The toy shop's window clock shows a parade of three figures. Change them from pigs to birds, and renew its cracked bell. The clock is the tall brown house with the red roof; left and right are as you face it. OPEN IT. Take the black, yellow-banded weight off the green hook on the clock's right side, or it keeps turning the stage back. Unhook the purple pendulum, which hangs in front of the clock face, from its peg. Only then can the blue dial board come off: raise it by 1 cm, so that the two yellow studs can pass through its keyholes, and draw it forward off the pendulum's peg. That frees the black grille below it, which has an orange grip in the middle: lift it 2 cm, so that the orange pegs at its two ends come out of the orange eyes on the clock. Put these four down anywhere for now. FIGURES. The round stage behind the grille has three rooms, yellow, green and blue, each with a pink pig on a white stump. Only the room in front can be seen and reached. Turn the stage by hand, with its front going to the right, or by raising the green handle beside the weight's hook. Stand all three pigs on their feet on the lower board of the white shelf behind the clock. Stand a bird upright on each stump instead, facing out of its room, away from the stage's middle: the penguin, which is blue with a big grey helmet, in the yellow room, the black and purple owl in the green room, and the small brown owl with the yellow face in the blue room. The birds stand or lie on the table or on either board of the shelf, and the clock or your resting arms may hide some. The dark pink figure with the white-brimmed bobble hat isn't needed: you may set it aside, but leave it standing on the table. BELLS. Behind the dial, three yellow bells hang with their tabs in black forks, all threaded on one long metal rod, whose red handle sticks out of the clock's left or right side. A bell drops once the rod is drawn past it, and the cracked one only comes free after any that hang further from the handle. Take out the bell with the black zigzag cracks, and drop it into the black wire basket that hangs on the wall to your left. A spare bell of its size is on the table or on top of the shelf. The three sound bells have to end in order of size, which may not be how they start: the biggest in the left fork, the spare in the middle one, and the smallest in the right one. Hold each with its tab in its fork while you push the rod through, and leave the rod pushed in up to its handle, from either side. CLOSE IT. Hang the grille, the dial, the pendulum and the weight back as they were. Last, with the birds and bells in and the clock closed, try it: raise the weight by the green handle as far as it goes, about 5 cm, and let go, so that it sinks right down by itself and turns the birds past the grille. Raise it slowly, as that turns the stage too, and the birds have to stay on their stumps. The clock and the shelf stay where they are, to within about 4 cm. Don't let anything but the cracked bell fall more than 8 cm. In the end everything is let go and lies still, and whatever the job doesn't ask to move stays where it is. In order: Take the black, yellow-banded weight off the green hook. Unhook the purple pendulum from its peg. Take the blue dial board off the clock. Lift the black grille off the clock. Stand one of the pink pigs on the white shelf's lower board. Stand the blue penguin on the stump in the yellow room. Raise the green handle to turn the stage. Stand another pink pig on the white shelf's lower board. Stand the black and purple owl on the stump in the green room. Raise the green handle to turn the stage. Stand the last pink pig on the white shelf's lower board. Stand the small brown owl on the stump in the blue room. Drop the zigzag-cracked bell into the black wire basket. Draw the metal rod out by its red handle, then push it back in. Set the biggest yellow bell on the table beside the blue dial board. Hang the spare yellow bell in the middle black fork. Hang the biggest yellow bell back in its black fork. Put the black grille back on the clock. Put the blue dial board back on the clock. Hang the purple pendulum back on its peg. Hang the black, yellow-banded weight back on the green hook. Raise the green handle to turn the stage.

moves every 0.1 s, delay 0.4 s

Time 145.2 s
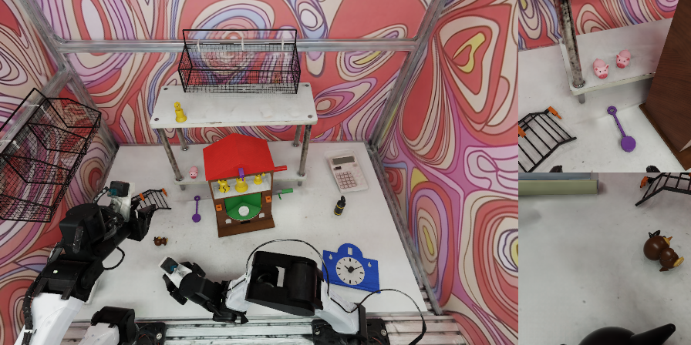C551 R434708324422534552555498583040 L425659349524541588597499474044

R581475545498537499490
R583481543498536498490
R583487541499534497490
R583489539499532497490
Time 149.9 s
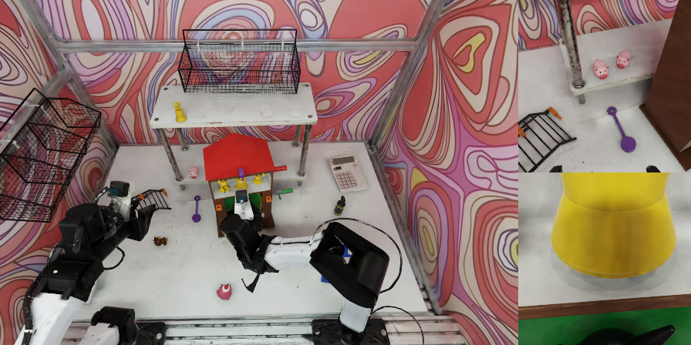C551 R488688369489531594599501512049 L425659349524540588597499474044

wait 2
R502496488
R504491477
R510487466499499498500
R514483459499499497500
R532488470498492489500
R547498481497486481500
R557508491496479472500
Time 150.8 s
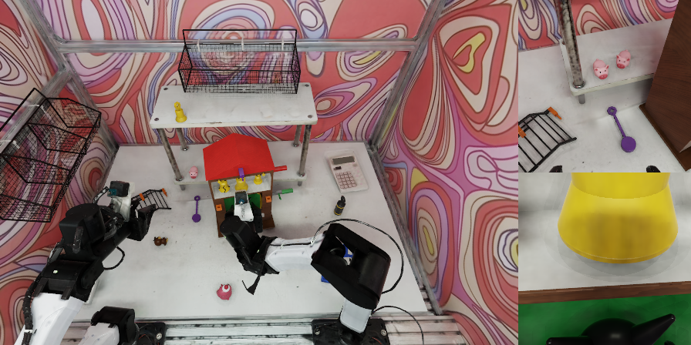C551 R488688366487532594599500513056 L425659349524540588597499474044

R553509495495473469500
R544511494494469468514
R538514491493466467514
R533517489493464467508
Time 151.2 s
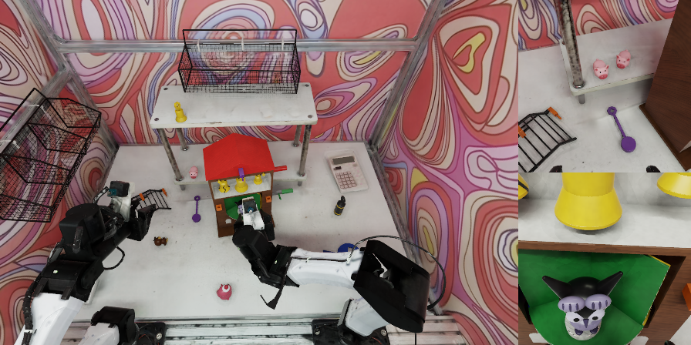C551 R498683357482534592597492522056 L425659349524540588597499474044

R530519488493464468500
R525518488495463471500
R520514488496462474500
R514504492500462479500
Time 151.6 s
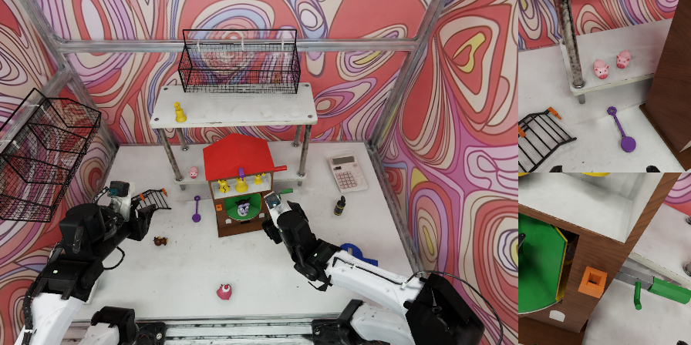C551 R517682360475543587585468541070 L425659349524540588597499474044

R510493496503461483500
R506486500506460487500
R504486502506460488500
R500485502507460491500
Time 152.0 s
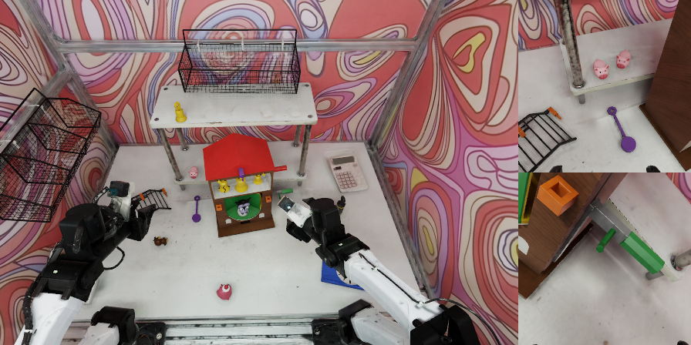C551 R532686361468556576560450562070 L425659349524540588597499474044

R498483501508459493500
R498482501509460495500
R498482500509462496500
R488490501507466498500
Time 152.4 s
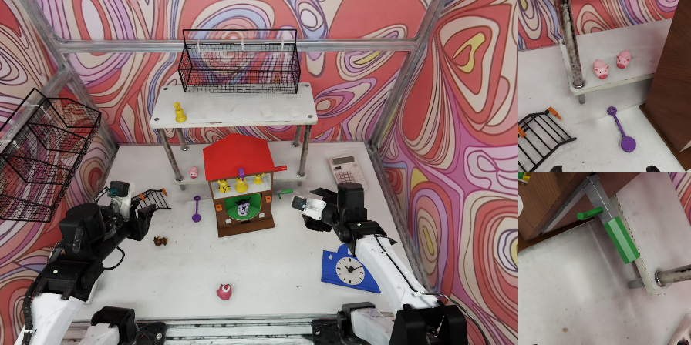C551 R540682366456559567531440573070 L425659349524540588597499474044

R479498502505470499500
R470509502502478501500
R465515503500486503500
R471510499499491504500
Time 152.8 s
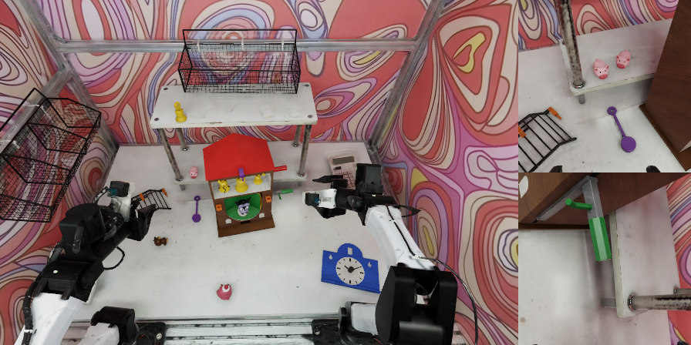C551 R544677372441558556502431573070 L425659349524540588597499474044

R482504497499495504500
R492502495497498504500
R493503493496499504500
R494503492495499504500
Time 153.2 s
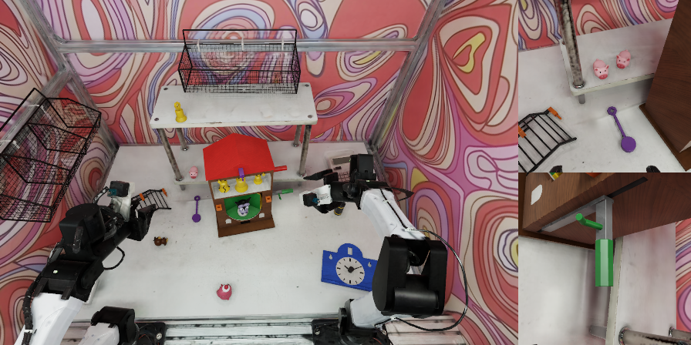C551 R537679376432558546485428568070 L425659349524540588597499474044

R494504491495499504500
R495503492495499504500
R496503493496499503500
R497501495497499502500
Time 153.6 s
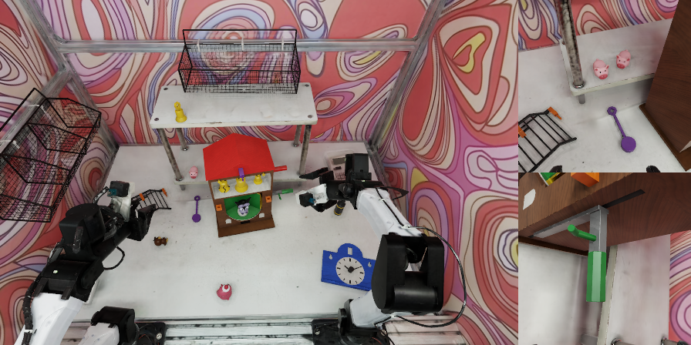C551 R536679377432556546484426566070 L425659349524540588597499474044

R498501496
R499501498
hold
hold
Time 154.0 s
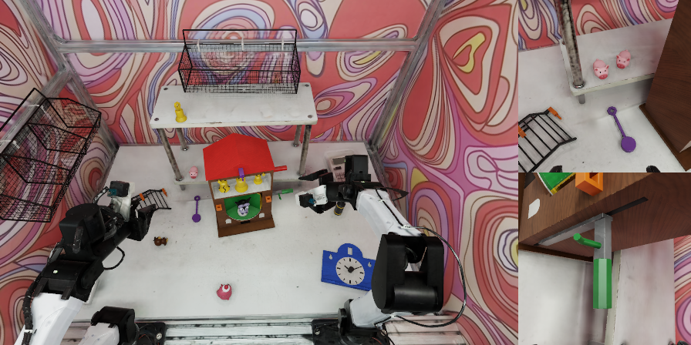C551 R535680376430556544486428568070 L425659349524540588597499474044

hold
hold
R493505504
R486510508
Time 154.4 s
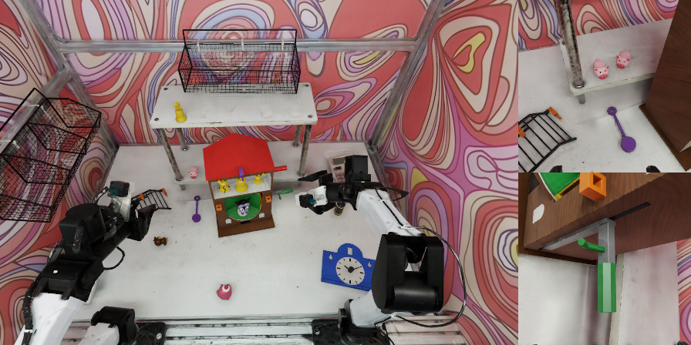C551 R534680375429556543487429569070 L425659349524540588597499474044

R482515513
R483517517
R486516520503504498500
R486515521504504498500
R493509518504504498500
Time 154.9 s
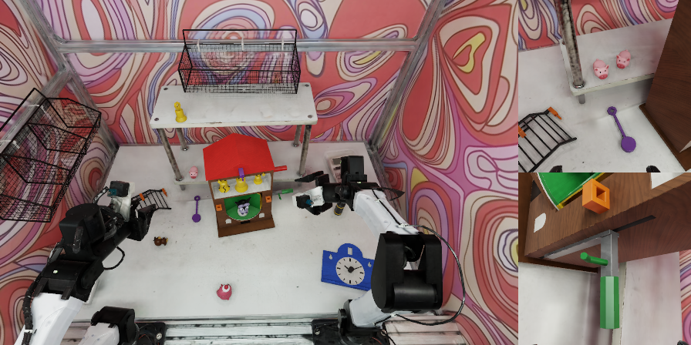C551 R531682375427555541486430570070 L425659349524540588597499474044

R499504516504504498500
R505500512503505498500
R505499510503504498500
R505500508503503498500
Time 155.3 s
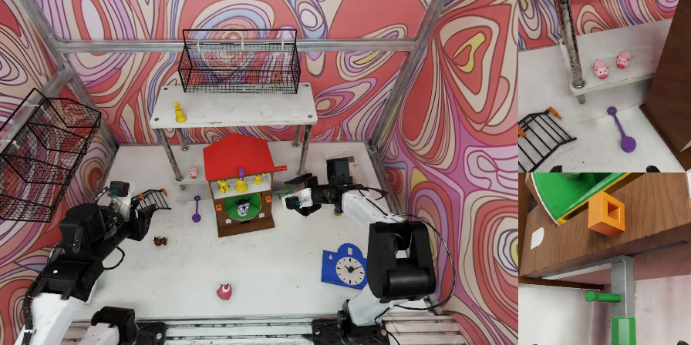C551 R524687377427556539485431570070 L425659349524540588597499474044

R505500508503503498500
R504500507502503498500
R503501504
R502501502
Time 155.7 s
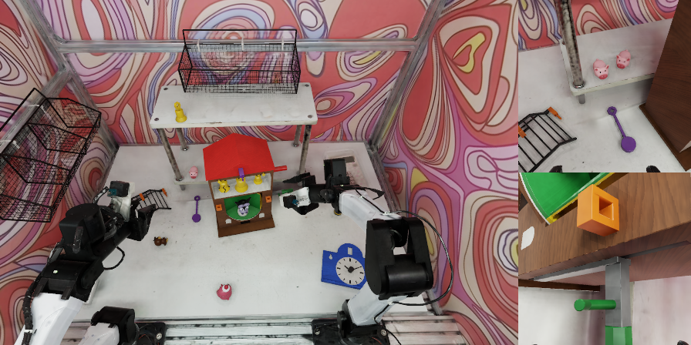C551 R523688379427555541486430570070 L425659349524540588597499474044

hold
hold
hold
R500501499500499500460
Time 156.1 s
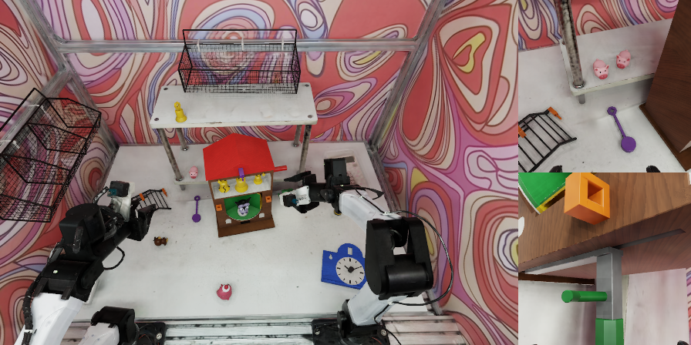C551 R524688381429555544486429569070 L425659349524540588597499474044

R500501499500499500460
R500501499500499500460
R499500499500499500478
R499500499500499500488
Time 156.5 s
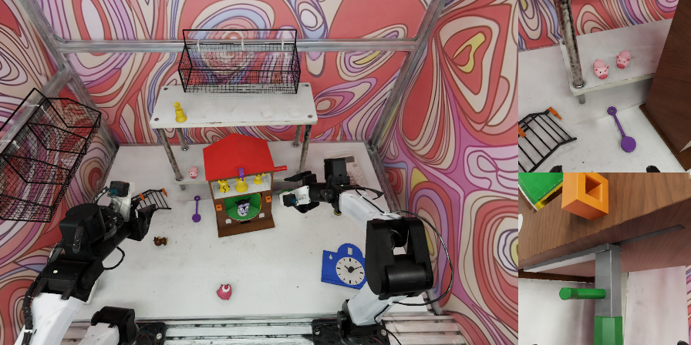C551 R524688381429556544487429569061 L425659349524540588597499474044

hold
hold
hold
R500498499500499500506
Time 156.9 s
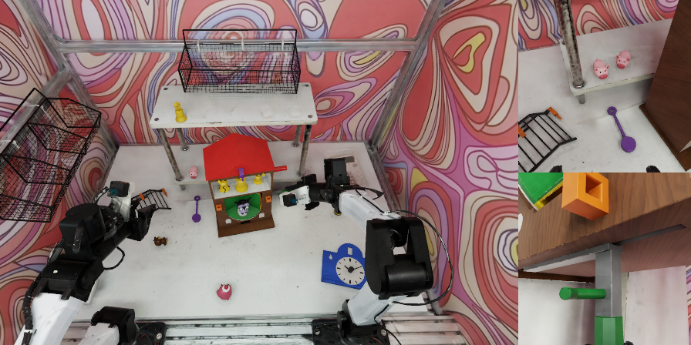C551 R524688381429556544487429569014 L425659349524540588597499474044

R500496499
R500494499
R499492499
R499491499
R499489499
R499488499
R499486499
R499484499
R499483499
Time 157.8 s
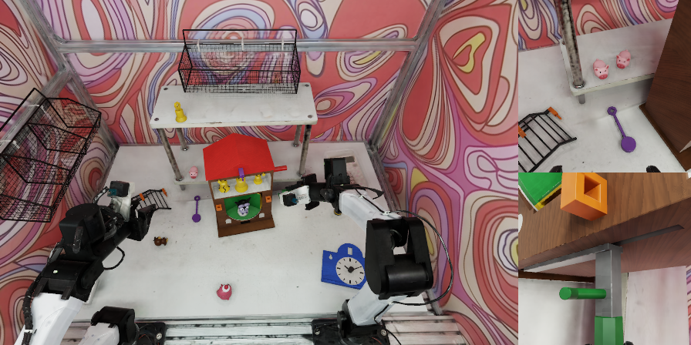C551 R524688381429556544486429569014 L425659349524540588597499474044

R499482499
R499482499
R500482499
R500483499
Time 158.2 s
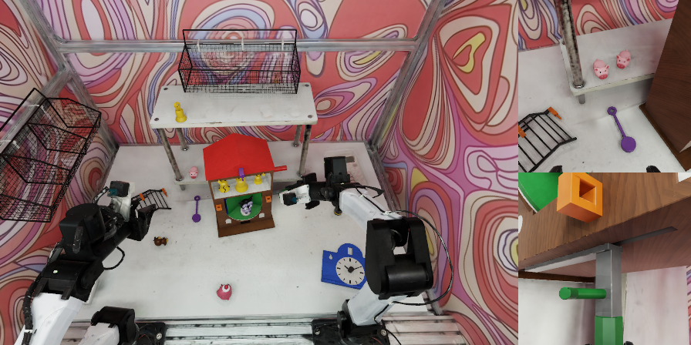C551 R524687381429556543486430570014 L425659349524540588597499474044

R500484499
R499484499
R499484499
R499485499
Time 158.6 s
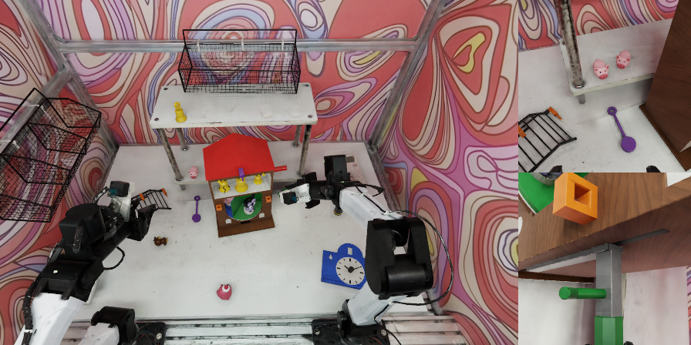C551 R524686381430557542486430570014 L425659349524540588597499474044

R499486499
R499489499
R499491499
R499493500
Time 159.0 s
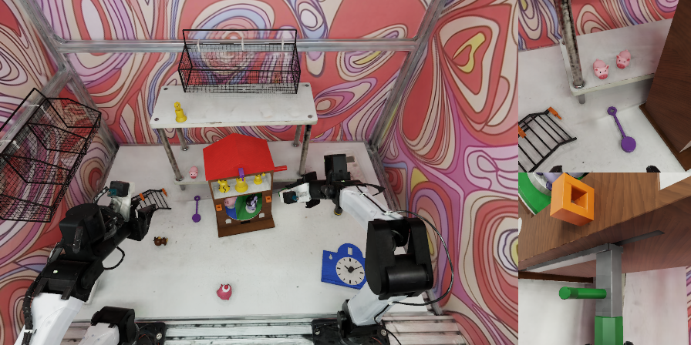C551 R524685381430557542486430570014 L425659349524540588597499474044

R499495500
R499496500
R499497500
R499498500
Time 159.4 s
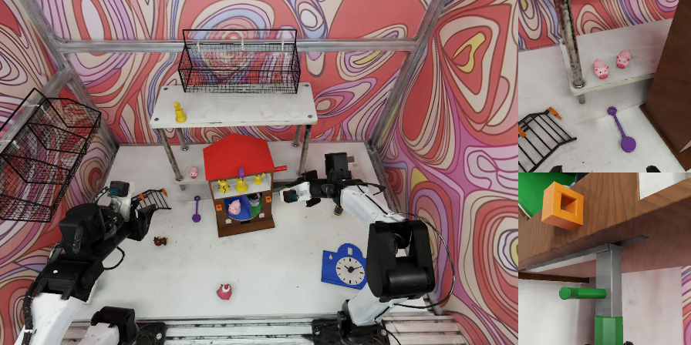C551 R524683381430557543486430570014 L425659349524540588597499474044

hold
hold
hold
hold
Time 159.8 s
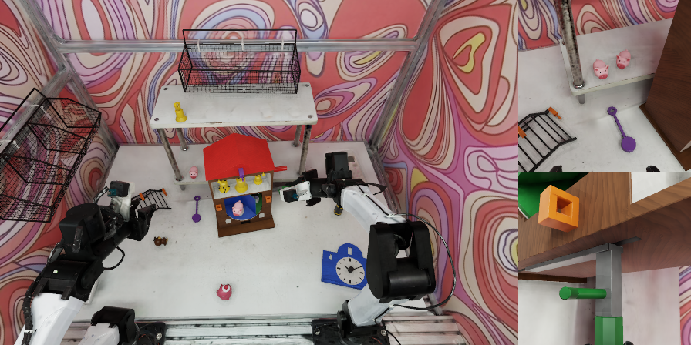C551 R524683381430556543486429569014 L425659349524540588597499474044

hold
R499498500
R499497500
R499495500
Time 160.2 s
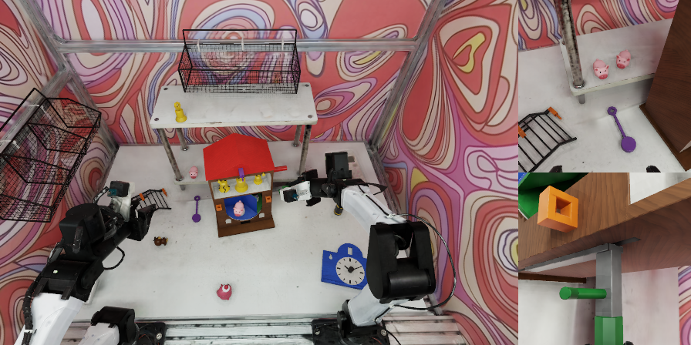C551 R524682381430556543486429569014 L425659349524540588597499474044

R499494500
R499494500
R499495500
R499496500
R499497500
R499497500
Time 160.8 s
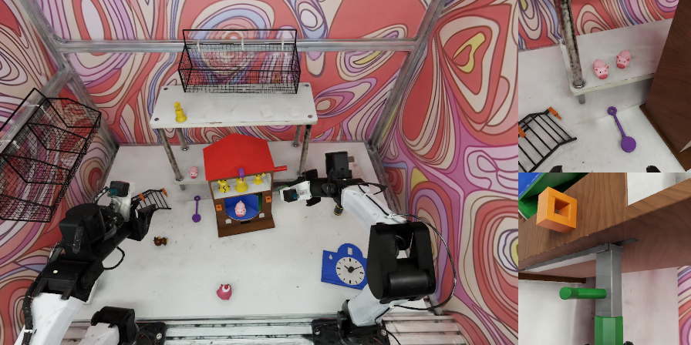C551 R524682381430556543486429569014 L425659349524540588597499474044

R500497500
R500498500
hold
hold
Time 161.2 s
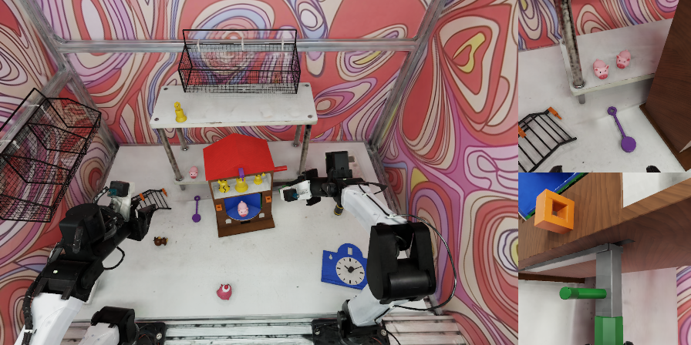C551 R524682381430556543486429569014 L425659349524540588597499474044

hold
hold
hold
hold
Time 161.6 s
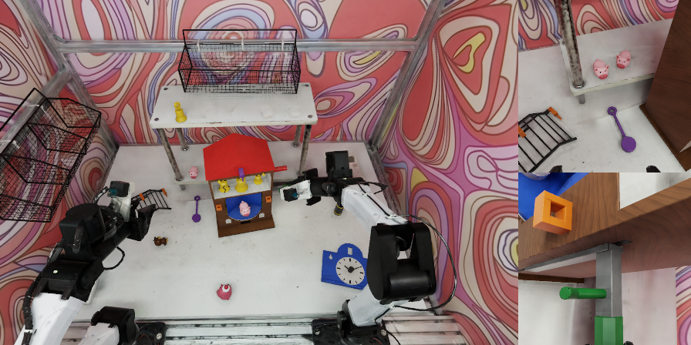C551 R524681381430556543486429569014 L425659349524540588597499474044

hold
hold
hold
hold
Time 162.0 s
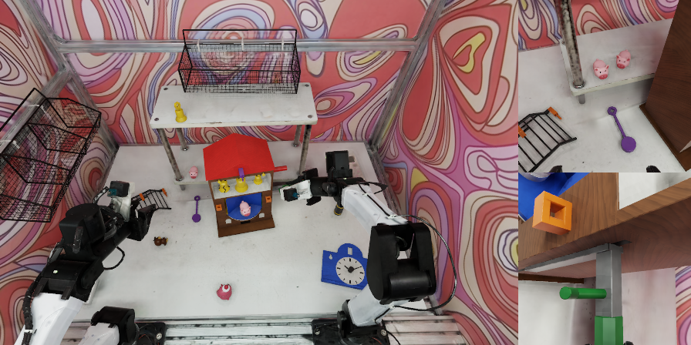C551 R524681381429556543486429569014 L425659349524540588597499474044

hold
hold
hold
hold
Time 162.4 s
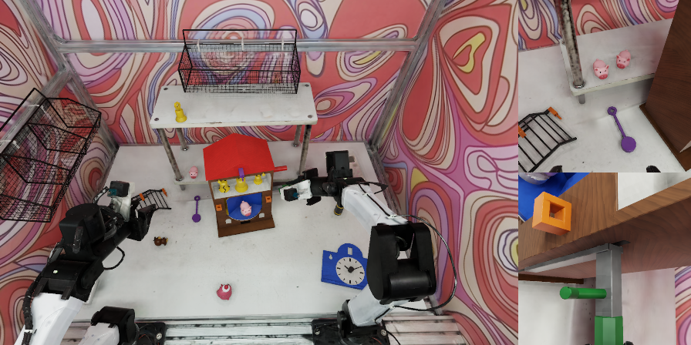C551 R524681381429556543486429569014 L425659349524540588597499474044

R500501500500501500521
R500501500500501500521
R501502501499502499513
R503506503498503498500
R503508503497504498500
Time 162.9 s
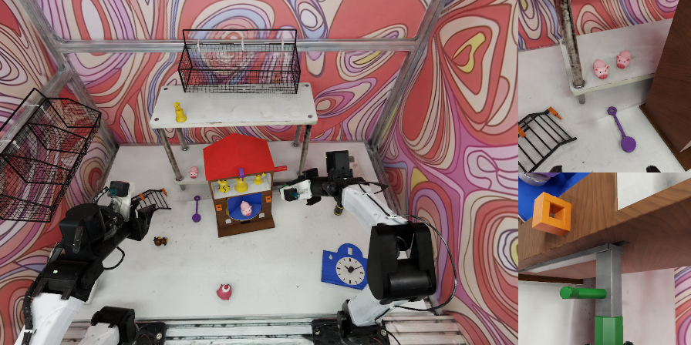C551 R524681381429555543486429569017 L425659349524540588597499474044

R503508503497504498500
R503508503497503498500
R503507502497503499500
R511500496498502499500
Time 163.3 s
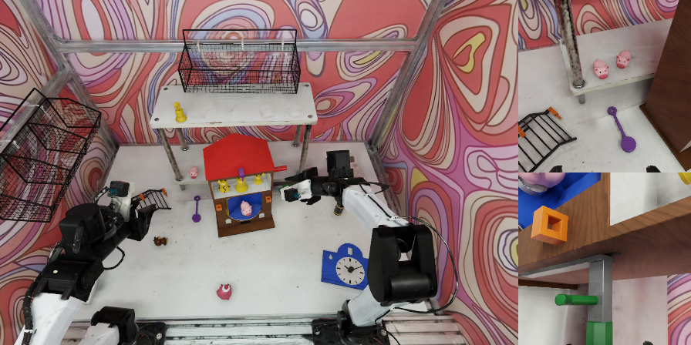C551 R523679380427554543485427567034 L425659349524540588597499474044

R519492490
R518486478497503501500
R515479468498505504500
R495481457498509507500
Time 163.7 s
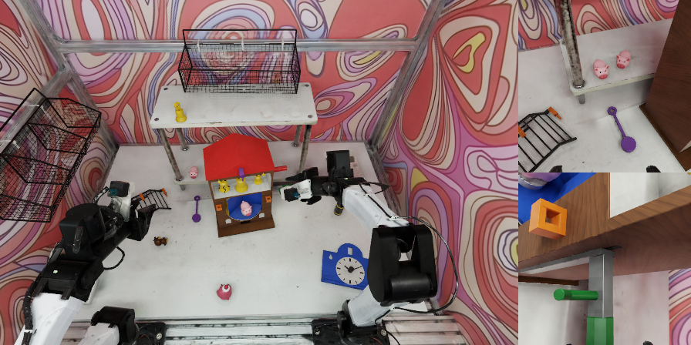C551 R524679381429555544486428567034 L425659349524540588597499474044

R481491452494513511500
R471498455492517513500
R471498463492521514500
R475497473493525516522
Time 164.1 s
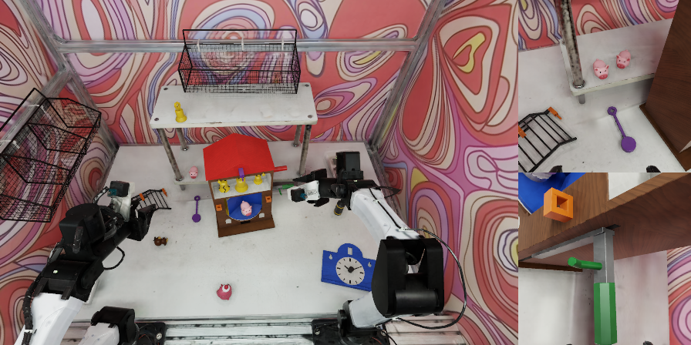C551 R529675375431555547490428569034 L425659349524540588597499474044

R478497480493528518522
R480499489492531520512
R481501496492533522500
R483503505491536526500
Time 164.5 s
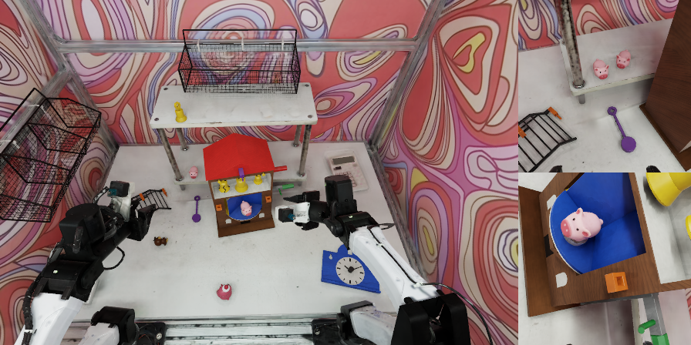C551 R519676357431551551505433574039 L425659349524540588597499474044

R484504511492538529500
R485504519492540533500
R484505522493541535500
R484503524493542537500
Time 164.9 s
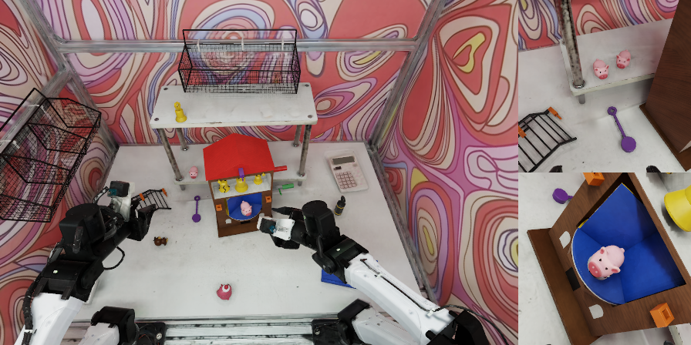C551 R508679348436547560531444577055 L425659349524540588597499474044

R484499523495542539500
R487494522497539538500
R488488522499536536500
R493479519502526529500
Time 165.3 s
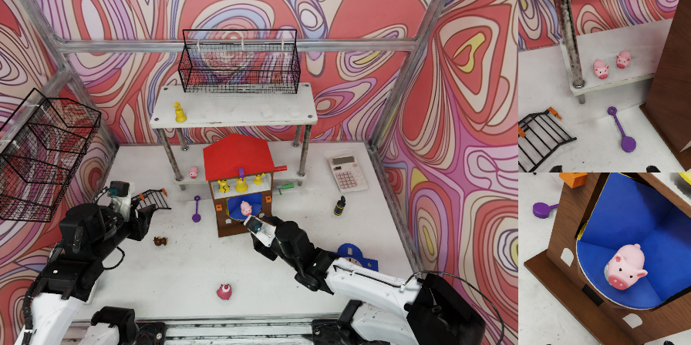C551 R500688348447544573564464568055 L425659349524540588597499474044

R499477515504518521500
R504480510504511513500
R503485507503507508500
R500487506503504505500
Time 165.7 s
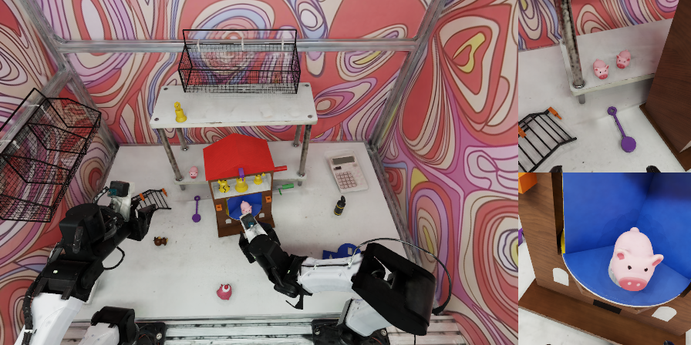C551 R494694351463539584589488545055 L425659349524540588597499474044

R500488505503503504500
R499489504503502503500
R500493503502501502500
R500496502
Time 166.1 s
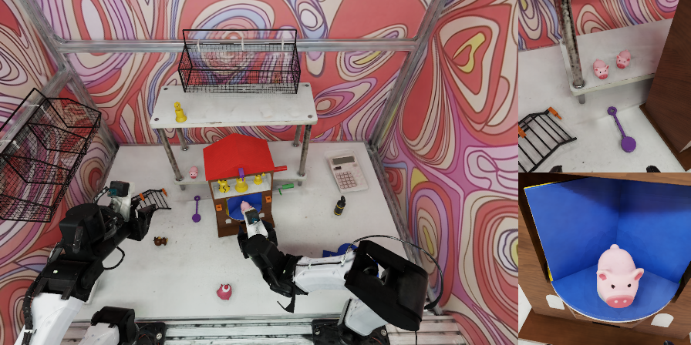C551 R494692353468535588594498535055 L425659349524540588597499474044

R500498501
hold
hold
hold
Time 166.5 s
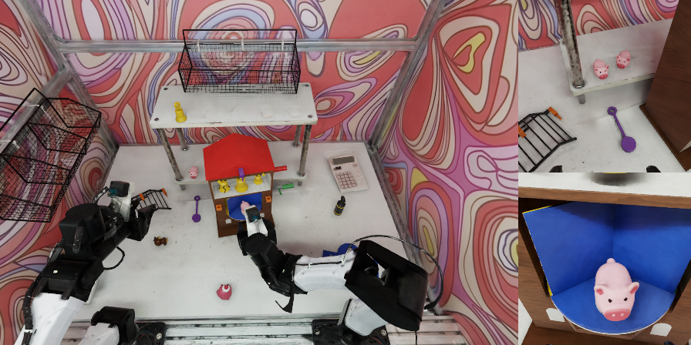C551 R494689354469532589594500533055 L425659349524540588597499474044

R500502508501495499500
R500504517501489499500
R498507523501488499500
R493513521500487498500
R485517515499488497500
R481514514499490498500
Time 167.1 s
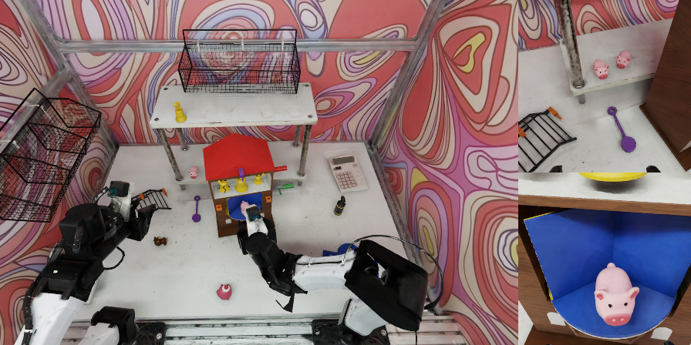C551 R494688356468530590594501534055 L425659349524540588597499474044

R480509516500492499500
R483508518500494500500
R488508511500495499500
R492508504500496499500
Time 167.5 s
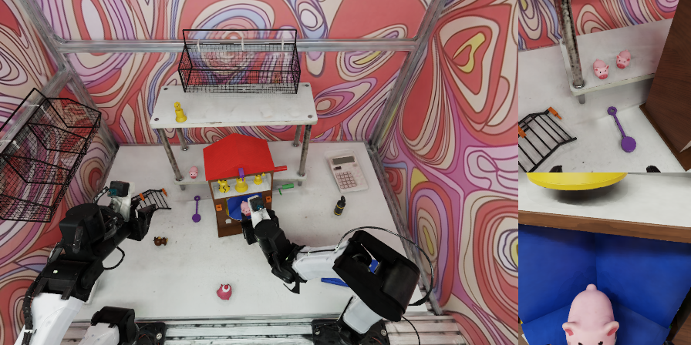C551 R495691364463531587592500539055 L425659349524540588597499474044

R495506499499496499500
R496506498499497499500
R497507498499497498500
R497507498499497498500
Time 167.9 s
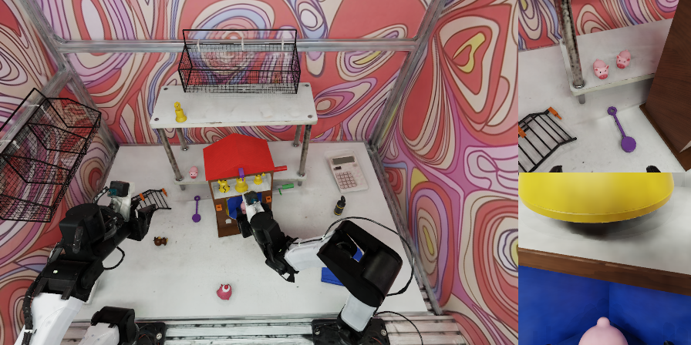C551 R491692369460530586591501542055 L425659349524540588597499474044

R498507498499498498500
R499506499
R500504499
R500502500
